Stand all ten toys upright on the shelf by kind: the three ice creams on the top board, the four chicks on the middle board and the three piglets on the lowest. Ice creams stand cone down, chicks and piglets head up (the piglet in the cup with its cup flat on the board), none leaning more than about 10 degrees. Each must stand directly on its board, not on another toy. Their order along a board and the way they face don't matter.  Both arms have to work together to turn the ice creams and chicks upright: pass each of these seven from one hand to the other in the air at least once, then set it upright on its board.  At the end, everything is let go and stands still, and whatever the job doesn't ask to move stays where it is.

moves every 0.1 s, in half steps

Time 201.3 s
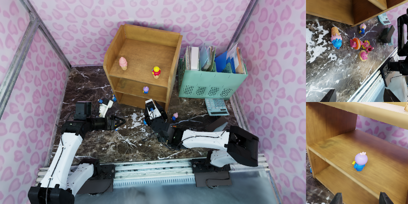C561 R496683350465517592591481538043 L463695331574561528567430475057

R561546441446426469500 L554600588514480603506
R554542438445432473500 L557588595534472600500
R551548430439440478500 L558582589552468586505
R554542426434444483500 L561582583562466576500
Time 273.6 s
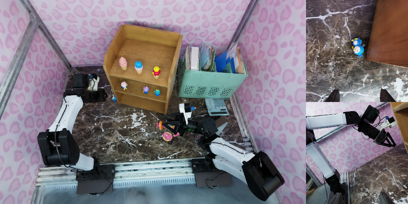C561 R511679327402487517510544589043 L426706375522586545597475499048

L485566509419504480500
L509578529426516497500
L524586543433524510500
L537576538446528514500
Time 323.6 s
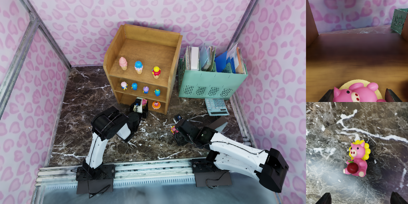C561 R535725325479590538587499549069 L483728378524515596597498476059

L499514494
L499506496
L499504496
L498504498
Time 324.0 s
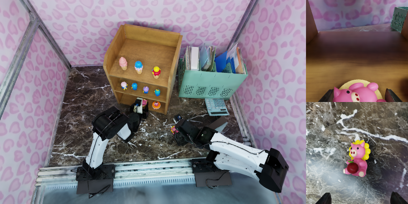C561 R535725325479590538587499549069 L483729378524515596597498476059

L498502498
L498504498
L498504498
L498504498
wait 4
R494504499490506502500 L500502500498500502515
R488508500481514505500 L500502500498500502515
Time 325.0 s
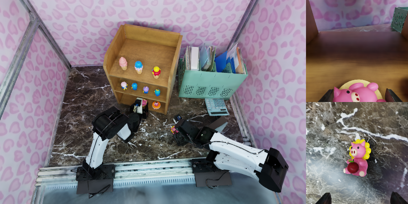C561 R535726325480591536587500549069 L483729378524515596597498476066

R477512508473522507494 L500502498500500502514
R465506520473528509494 L499502496
R459506530477528508495 L499492494502500500500
R459512534479524508500 L500482490505498495500
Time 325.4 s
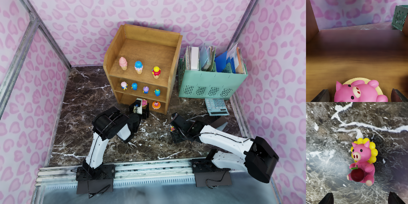C561 R532731327485596524592505539063 L482730377523516596597498476073

R475530529487516504500 L497474480505498493500
R488544524494508501500 L493466473506496491500
R493546517500502500500 L486456458506496491500
R498548513502498498500 L483440448508494488500
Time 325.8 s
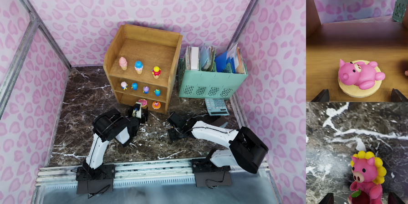C561 R530738329487597519594505534063 L480732370523520595597500477073

R498534511 L478434433506496491500
R498518511502500500500 L474438421503496495500
R499502508 L483442436505500495500
R505496503 L494446454507502495500
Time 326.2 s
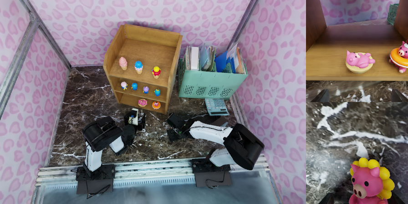C561 R529741330487597520594505535063 L477724357524519595597499476073

R509498503 L499464482507500495500
R509498503 L499478494
R509498503 L498484502
R508498501 L500484502
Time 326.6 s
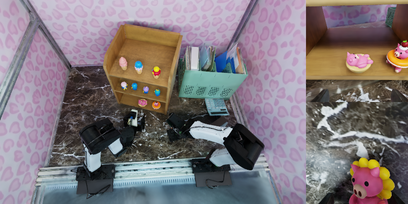C561 R529741330487597520594505535063 L477723356524518595597499476073

R508498501 L500484502
R508498501 L500484502
R508498501 L502484502
R506498501 L502484502
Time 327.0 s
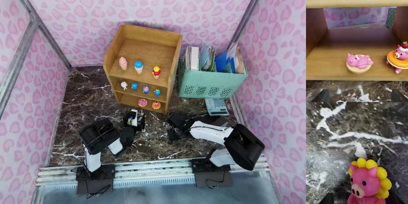C561 R530741330487597520594505534063 L477722356524517596597499476073

R504500499 L502488502
L502494502
hold
hold
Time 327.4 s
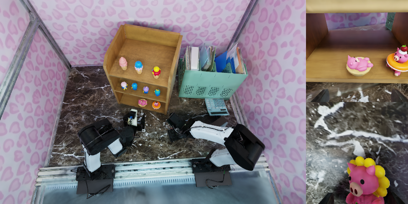C561 R530741330488597520594505534063 L477721356524516596597498476073

hold
R500500500500500498460
R500500500500500498460
R500500500500500500460
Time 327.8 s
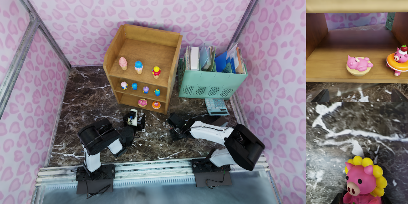C561 R530741330488597520594504534040 L477721356524516596597498476073

R498498502500500500461
R498500502500500500461
R498500500500500500461
R501486494496500499490 L507500495495512497500
R508474486493502497490 L512504486488522492500
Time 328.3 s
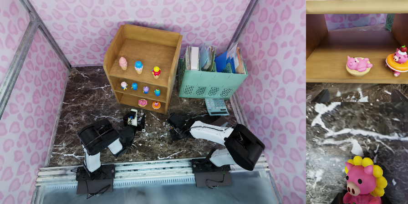C561 R531741329489598519594504534040 L478720356526515595597497474073

R504448487492502503490 L518496476486534488495
R496424489494504511490 L521494470483542487495
R464406504501502540490 L524492465483546485495
R440402515508500566490 L528492463483548485500
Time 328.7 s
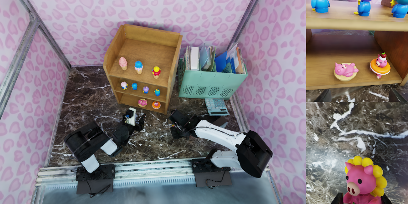C561 R530729330481596520594512533040 L480714353543514589590487459067

R423400524518494590490 L532490460483550485500
R408394530529486609490 L534486462483550487500
R410396528540476611490 L534478464485550486494
R410386528550468609490 L534474464487550486494
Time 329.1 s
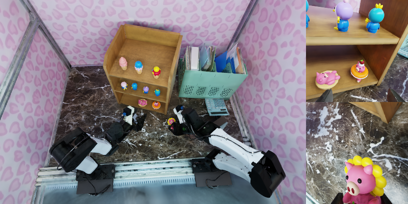C561 R523718334442575532580547536040 L483706350561510578578478442063

R415388527554462598490 L532478464486550488494
R421390524556460590490 L532480462486552488500
R432396518558458577490 L532476462488552488500
R441398510560458567490 L531472458488552488500
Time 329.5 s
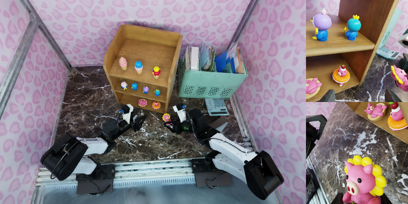C561 R515712337416544533555564554040 L486700346577506564563472427059

R450398505559460559490 L529470458488554490495
R458400501560462552490 L527466457488554490495
R462400503559464546490 L524470461488552492494
R464400502560464542490 L524478461487552494500
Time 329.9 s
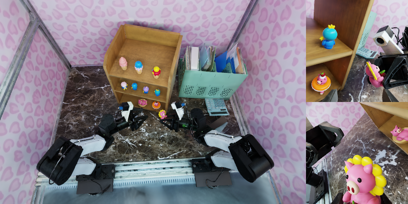C561 R510706340406521527534562571040 L489694342589502545543467416052

R469412499555466537490 L519482468487546496500
R471422499553468533490 L516484475487542498500
R477440498539476524490 L511492482494528499500
R483458495527482516490 L508500486498516502500
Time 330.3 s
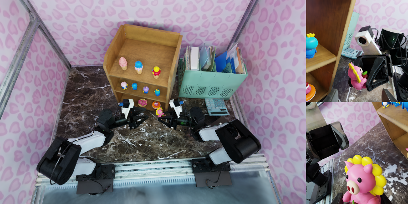C561 R506702341402508519521555581040 L491689340595500531529466410051

R490464492521488513490 L505510491498508502500
R493470493516490509490 L501510496496504503500
R495474493514492508490 L500510498
R495474493514492508490 L500510498
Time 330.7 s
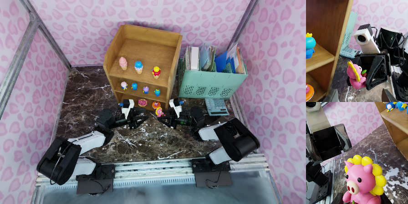C561 R506701341402507518519553583040 L491689339595500530528466410051

R495474493514492508490 L500510498
R497474494514492508490 L500510498
R497478494511494506490 L500510498
R497484496507496505490 L500508498
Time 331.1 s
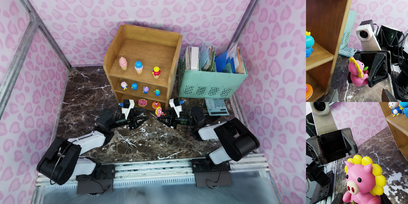C561 R505699340401503515515550585040 L491689339596500529527466410051

R500492498 L502506500
L500504500
hold
R500504502
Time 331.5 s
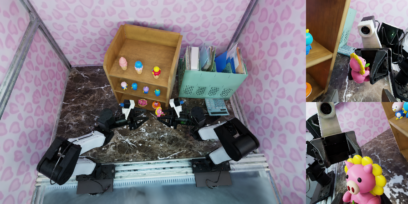C561 R505698340401502514513548587040 L491690338596501528526465410051

R500504502
hold
hold
hold
L512494512500498498500
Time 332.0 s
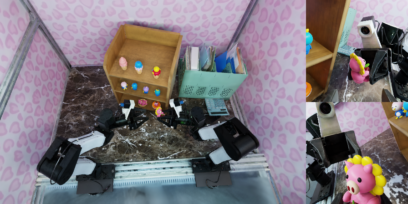C561 R505698340401502514513548586040 L491690339596501528527465410051

L524490520497496494500
L541488527497494494500
L554484527499494494500
L559484526501494496500
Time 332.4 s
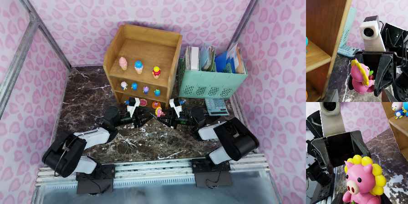C561 R505698340401502514513549586040 L498690342596502527526463411051

L559486526503492495500
L553492523502492498500
L546494520502494498500
L529492513
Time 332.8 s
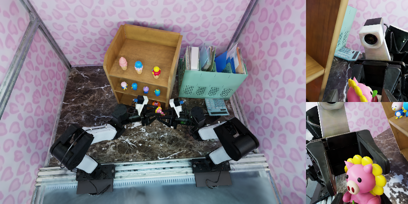C561 R505698340401502514513549586040 L507691344596502527526463411051

L516494507502498498500
L505494503
L504492501
L502492502
L502492502
L502492502
L502492502
L502492502
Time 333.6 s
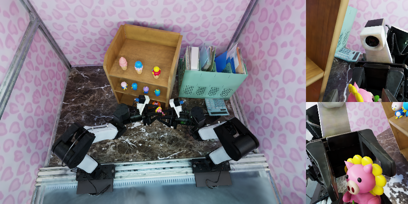C561 R505698340401502514513549586040 L508690345596502527526464411051

L502494502
L502496500
hold
hold
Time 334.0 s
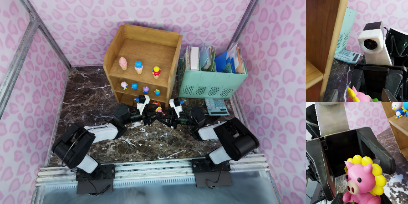C561 R505698340401502514514549586040 L508689345596501528526465410051

hold
hold
hold
L500502500498500500460
L500502500498500500460
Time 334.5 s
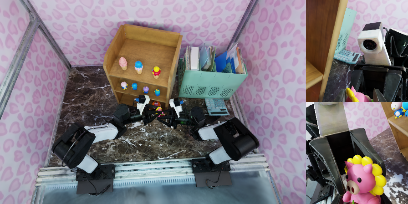C561 R505698340401502515514549586040 L508689345596501528526464410032

L500502500500500500469
L498502500500500500470
L498502500500500500470
hold
R500500500502500500519
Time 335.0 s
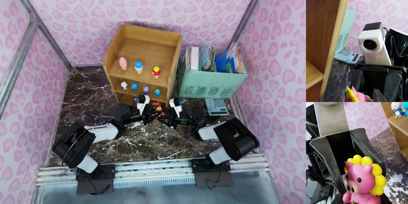C561 R505698340401502515514549586040 L508689345596501528526464410032

R500500500502500500519
R500500500500500500517
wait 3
R502500498
R503500495500498500500
R509504492500496498500
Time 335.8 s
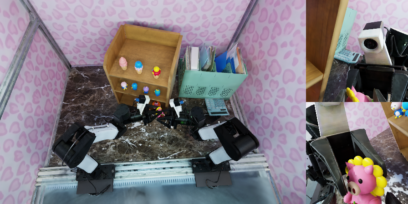C561 R505698340401502515514549586057 L508690345596501528526464410032

R512508488498494498500
R525508479497492496500
R536512471497490496500
R557510468499490496500
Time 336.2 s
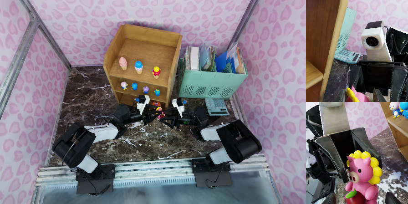C561 R510698340401502514513549586057 L508690345596501528526464410032

R569510467500490498500
R561506479500496498500
R547500490500500500500
R523502490
